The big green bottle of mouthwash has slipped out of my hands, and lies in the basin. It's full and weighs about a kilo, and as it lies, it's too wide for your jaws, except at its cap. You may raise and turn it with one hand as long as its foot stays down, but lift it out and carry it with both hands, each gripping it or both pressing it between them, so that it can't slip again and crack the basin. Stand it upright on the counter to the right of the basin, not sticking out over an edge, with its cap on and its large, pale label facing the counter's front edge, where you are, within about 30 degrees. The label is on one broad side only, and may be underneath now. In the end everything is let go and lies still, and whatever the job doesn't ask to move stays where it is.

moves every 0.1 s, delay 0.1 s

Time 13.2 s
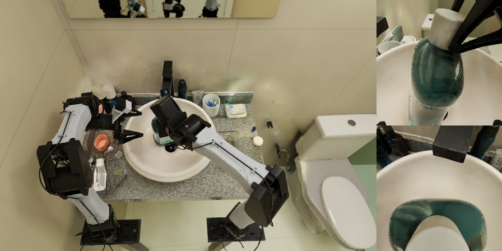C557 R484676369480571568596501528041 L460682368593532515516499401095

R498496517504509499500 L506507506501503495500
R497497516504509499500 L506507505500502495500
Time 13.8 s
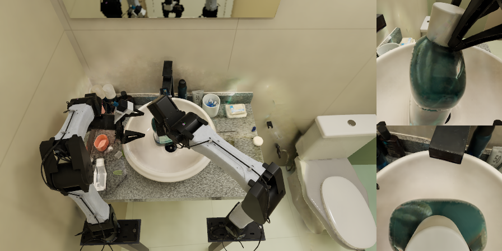C557 R484675370483571568597501524041 L461684369594531513514501401095

R498497513505505499500 L503501503499501496500
R499498510504503499500 L503501502499500496500
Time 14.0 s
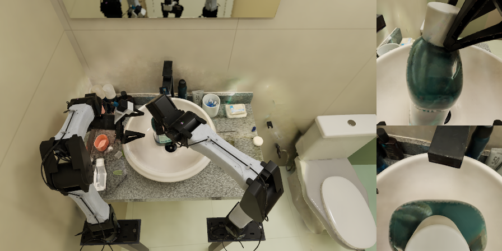C557 R483675372484571569597500522041 L461684369594530513513501401095

R500498507503502499500 L502501502499500497500
R500499505 L501499501
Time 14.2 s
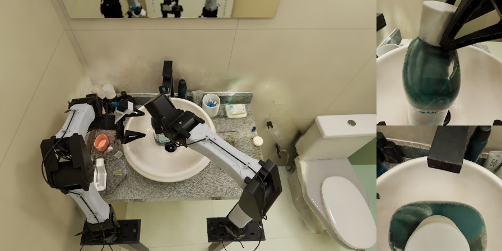C557 R483675373485570570598500521041 L462684370595529513513500401095

R501499503
R501499502
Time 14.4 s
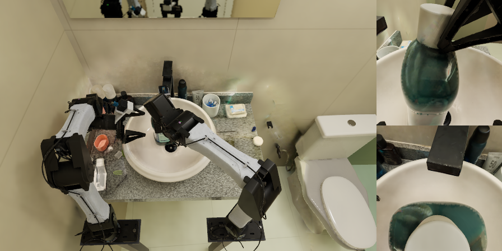C557 R483675373486569571598499520041 L462684370595528513513500401095

hold
hold
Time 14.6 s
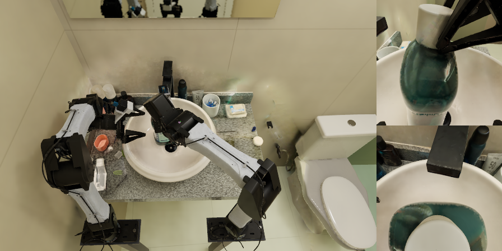C557 R483675374486569571598499520041 L462684370595528513513500401095

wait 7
L504501502503498501500
L508502503507495502500
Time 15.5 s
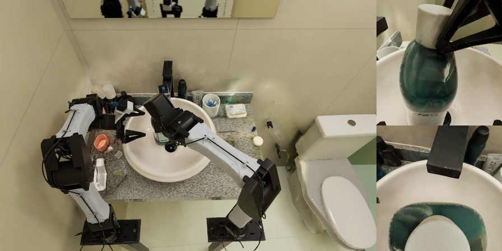C557 R483675374486569571598499520041 L462685370595528513514500401095

L513501505512492503500
L516492510518490504500
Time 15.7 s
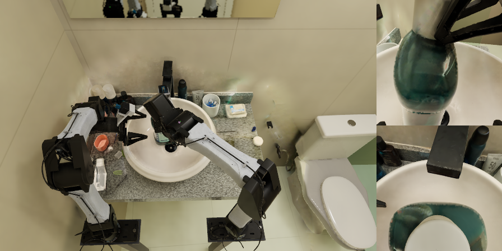C557 R483675374486569571598499520041 L464688368595528515516499401095

L517489518517492504500
L515491524513493503500
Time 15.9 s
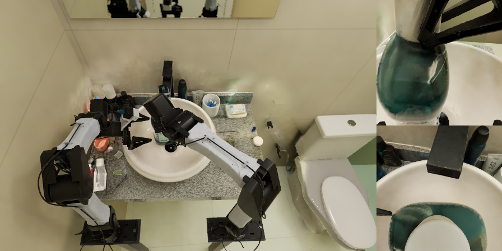C557 R483675374486569571598499520041 L468688366594527519518505402095

L513494526509495502500
L512496520507495502500
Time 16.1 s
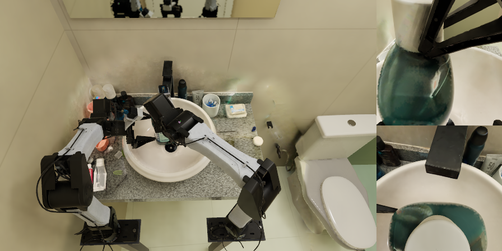C557 R483675374486569571598498520041 L471688370594527521520508402095

L510496515505496502500
L509497512504497502500
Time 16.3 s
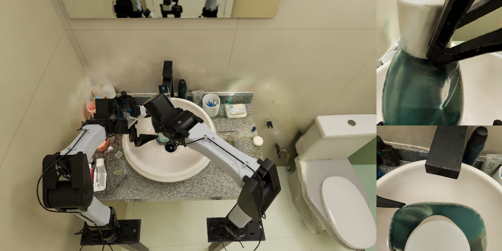C557 R483675374487569571598498520041 L473688371594527522520509403095

L508496510504497502500
L507498510504497502500
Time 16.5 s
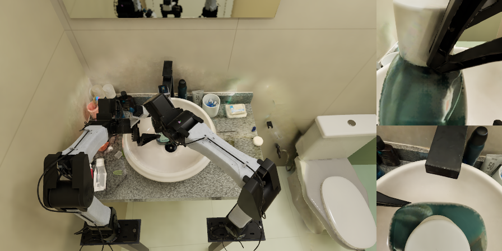C557 R483675374487569571598498520041 L475688372594526522520510402095

L506500510504496503500
L505499510503496502500
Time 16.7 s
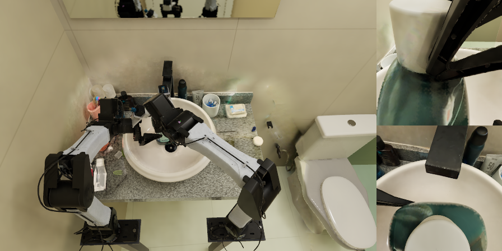C557 R483675374487569571598498520041 L476688372594526522520510403095

L502499509503497502500
L500498508503497502500
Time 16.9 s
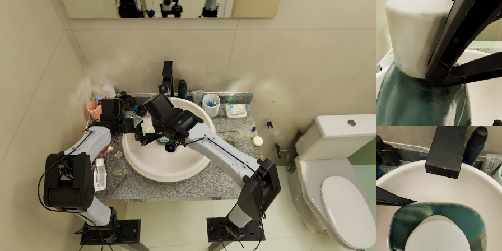C557 R483675374487569571598498520041 L477688372594527522520510403095

L498499507503497502500
L498499507503497502500
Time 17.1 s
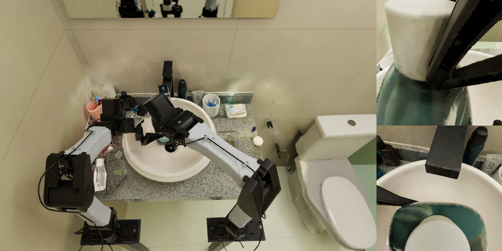C557 R483675374487569571598498520041 L477688372594526522520510403095

L498499507504497502500
L498499507504497502500
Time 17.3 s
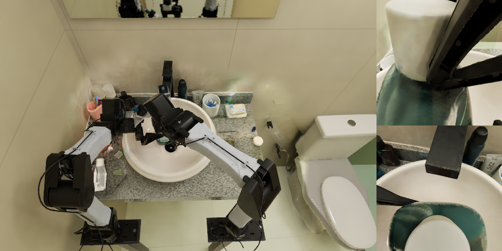C557 R483675374487569571598498520041 L477688373594527523521510403095

L498499506503497502500
L499498504502498502500
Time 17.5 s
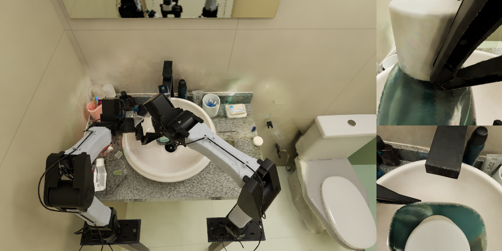C557 R483675374487569571598498520041 L477688374593527524522512403095

L499498502
L500498501
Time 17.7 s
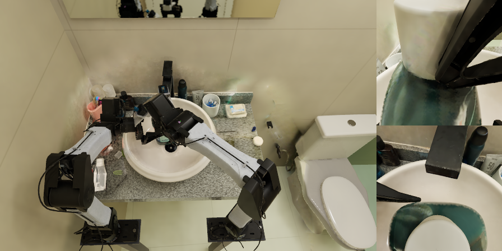C557 R483675374486569571598498520041 L477689374593528525523512403095

L500497500
L500497500
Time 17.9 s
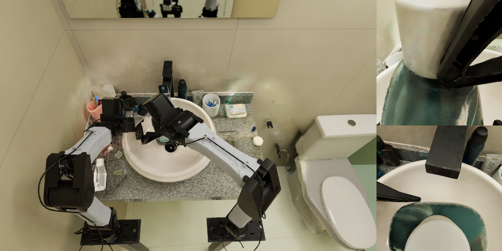C557 R483675374486569571598498520041 L476689374592528526523512403095

L500497500
L500497500
L500497500
L500497500
L500497500
L500497500
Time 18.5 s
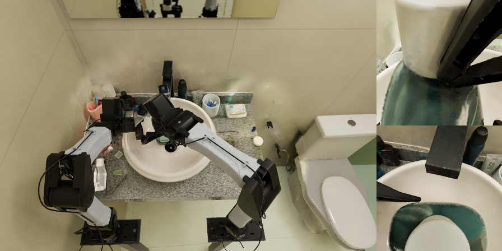C557 R483675374486569571598498520041 L476689374592528526523512403095

R500500499500500501490 L500496500501500500460
L500496500501500500460
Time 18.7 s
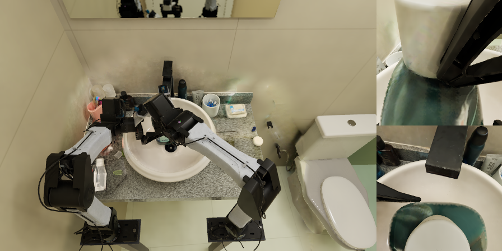C557 R483675374486569571598498520041 L476689374592528526523512403078

L500497500501500500460
L501497498500501499460
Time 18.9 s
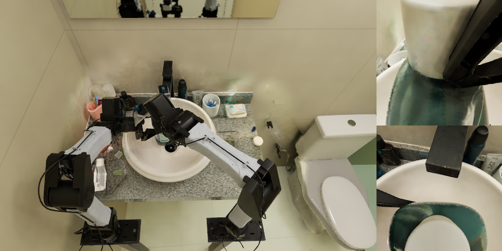C557 R483675373486569571598498521041 L476689375592529527524513404070

L501497498500501499460
L501497498500501499460
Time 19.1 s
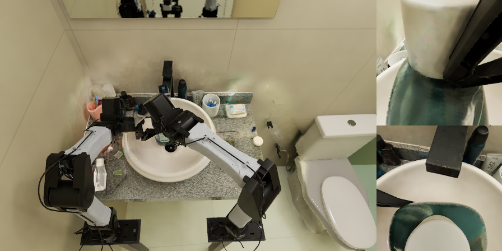C557 R483675373486569571598498521041 L476689375592529527524513404070

L501497498
L501497498
L501497498
L501497498
R500492500 L501488497
R499483499 L502479496
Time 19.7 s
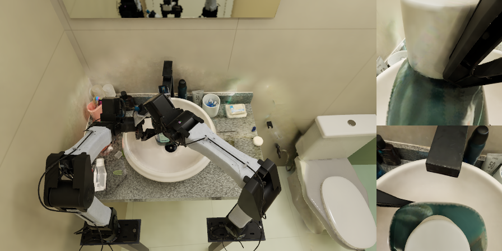C557 R483675373486569571598499521041 L476689375592529526524513404070

R503466496500501500490 L506462492499502498490
R506449494500502499490 L509445491500503497490
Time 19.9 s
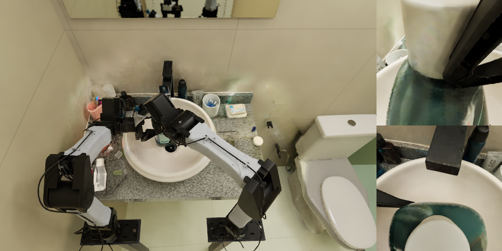C557 R484674372486571569598500520041 L477688373592531524523509403070

R515437491500503499490 L518432489500503497490
R524434488500504499490 L527430485499504497490
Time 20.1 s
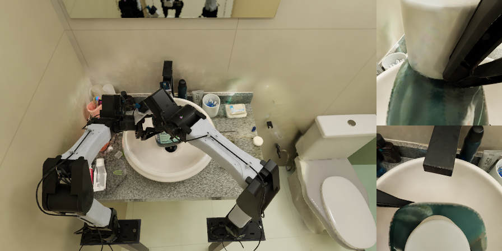C557 R485665371487572568598499519041 L478679372592531523522509403070

R534441483498505499490 L537437480496505496490
R540447482497505498490 L543443478494506496490
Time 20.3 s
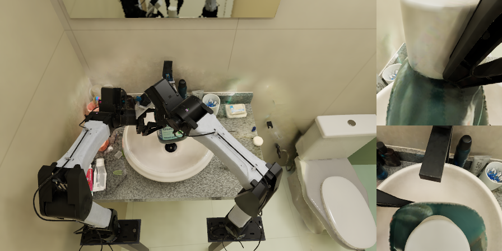C557 R491655368489573567599499517041 L484669369593531520519507402070

R539459484497504499490 L543455480494504496490
R538468486498503499490 L541464482495503497490
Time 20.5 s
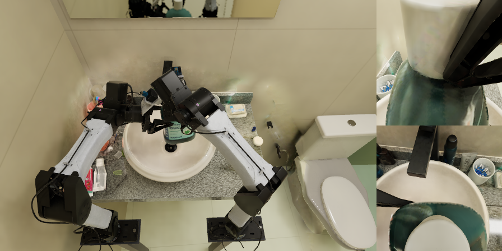C557 R498649365492576565599499513041 L491663365594531516515503401070

R534475488499502499490 L537471485496502497490
R536478490 L539474488499501497490
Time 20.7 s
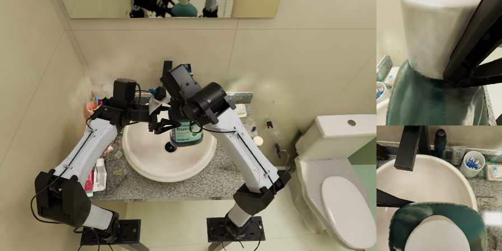C557 R504647362494579561599499511041 L497662362594532512513497401070

R539477491505500501490 L542473490502499496490
R539478492507499501490 L543474493505499496490
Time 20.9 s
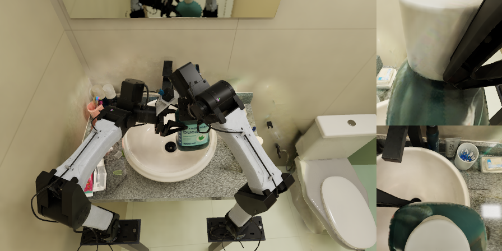C557 R510646359495581558600499509041 L504661358594533509512494401070

R540479494509498500490 L543476495506498496490
R539480497510497500490 L543478498507497495490
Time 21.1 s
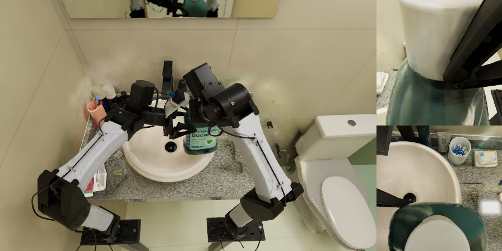C557 R517646356495582557600500508041 L510660355594534507510493401070

R538481500511497500490 L543479501508496495490
R540481501511497499490 L545479503508496494490
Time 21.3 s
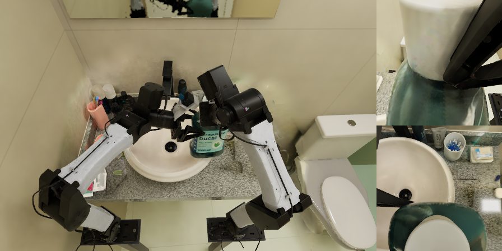C557 R524646353494583556600502508041 L517660352593535507511492401070

R540480503512497498490 L546479505509497494490
R539480504512497498490 L545478506509496493490
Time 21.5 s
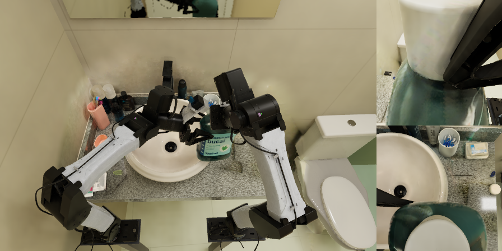C557 R531646351493583555600503508041 L524660350593536507511491401070

R539481503513497498490 L545480505509496493490
R539482502513496498490 L546482503509496493490
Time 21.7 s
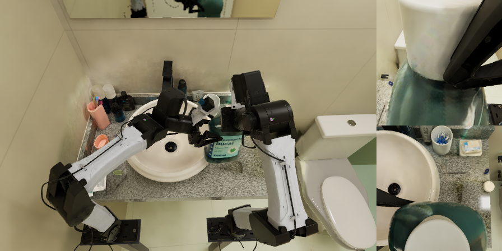C557 R537646349493583555600503508041 L530661348593536506510491401070

R538482502513496498490 L545482503510496493490
R537487503514496497490 L544487504510495492490
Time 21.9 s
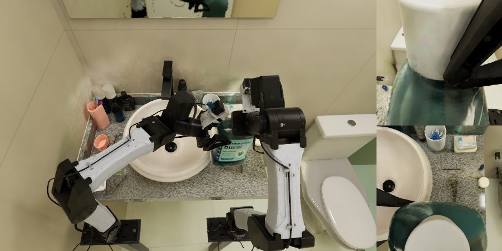C557 R545647345493583555600505506041 L537661344593537505509491401070

R535493505514495496490 L542493506510494492490
R532497508514494496490 L539497508510494492490
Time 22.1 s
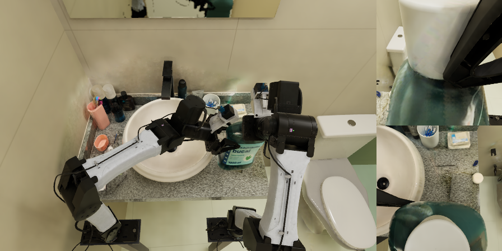C557 R551649342493584555600506504041 L543663341593537503507491401070

R526503513514493496490 L534505513510493492490
R520510517515492495490 L528512517510492491490
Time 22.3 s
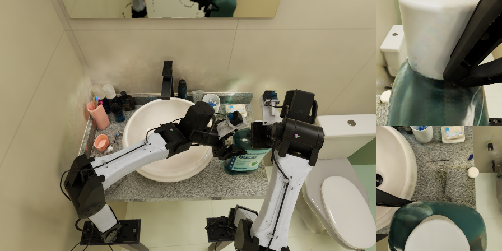C557 R556653339493584554600506503041 L548667338592538502506491401070

R516514519515491495490 L525516518511491491490
R512517519515491494490 L520519519511491490490
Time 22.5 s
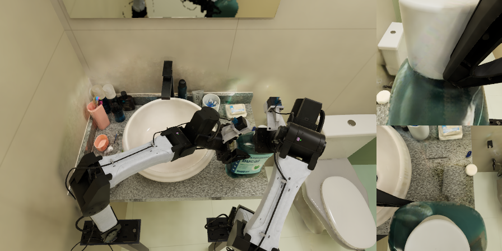C557 R558659339492584554600508503041 L551674338592539502506491401070

R509517520515492494490 L518519520511492489490
R507515521516492493490 L515518521511492488490
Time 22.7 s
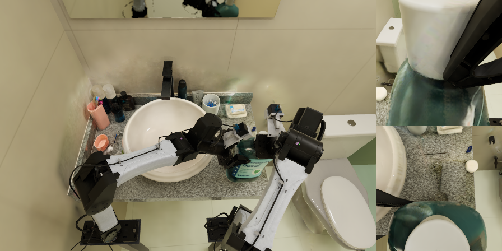C557 R560666338492584554600508503041 L552680337592540503507491401070

R506515521516493493490 L514517521511492488490
R505512521516493493490 L512514521511492488490
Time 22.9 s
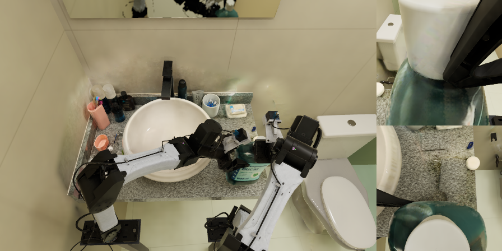C557 R560673338492584554600508503041 L553687337592540503507491401070

R503506521515493493490 L511509521511492488490
R503501522515493494490 L510503521511493488490
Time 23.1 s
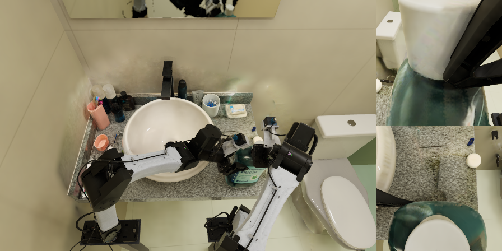C557 R561679338492583554600508503041 L553693337592540503507491401070

R503496522515493494490 L510498521511493488490
R502494521514493494490 L509496520510493489490
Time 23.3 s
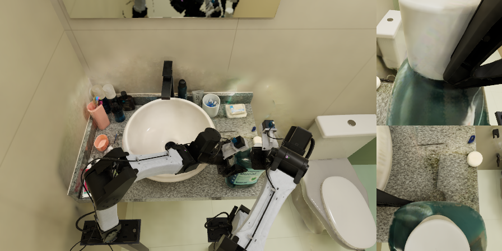C557 R561682338492583555600507504041 L553697337592540504507492401070

R501491520514493494490 L508494520510493489490
R501490519513494495490 L508492519509493490490
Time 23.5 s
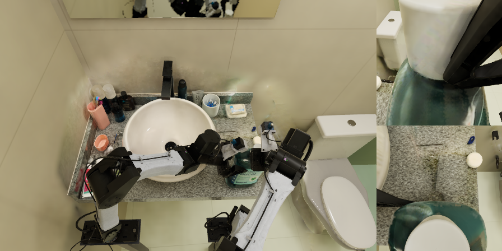C557 R561683338493582557600505504041 L554697338592538505508494401070

R501493518511494496490 L507494517508493490490
R500495518510494497490 L506496516506494491490
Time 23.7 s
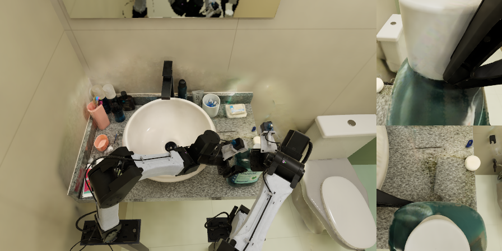C557 R561683339494581559600503505041 L554698339593537506508495400070

R500498517509494498490 L505499515506494492490
R500500516508494498490 L505501514505494493490
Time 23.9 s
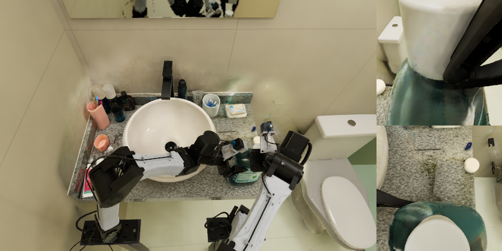C557 R561684339495579561600502505041 L554698339593535507508497400070

R499500515507494499490 L504503513504494493490
R499500515506494499490 L503502512503494494490
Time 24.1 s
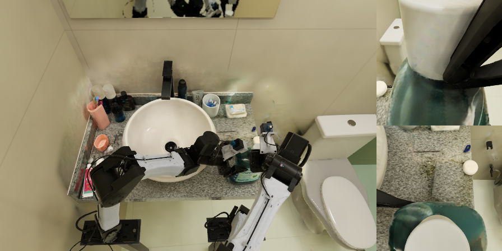C557 R561684339496578562600501506041 L555698340594534508509498400070

R499499514505495500490 L503501511502495495490
R499499513504495500490 L503501510501495495490
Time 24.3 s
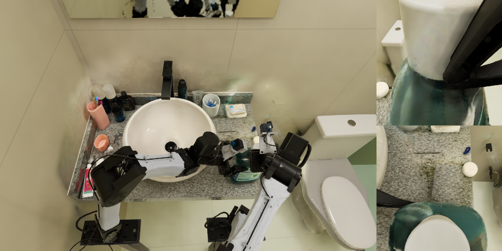C557 R561684340496578562600501506041 L555699340594534508509499400070

R499499513504496500490 L503501510501495495490
R499499513504496500490 L503501510502495495490
R499499512504496500490 L502501509501495495490
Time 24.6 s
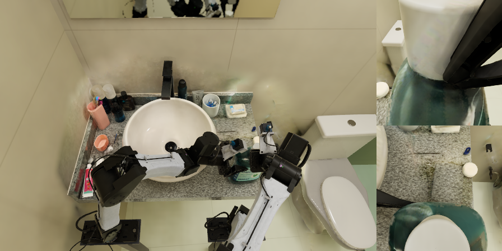C557 R562684340496578563600500507041 L555699340594533509510499400070

R500499511504497501490 L502500508501496496490
R499498509503497501490 L501500507501497497490
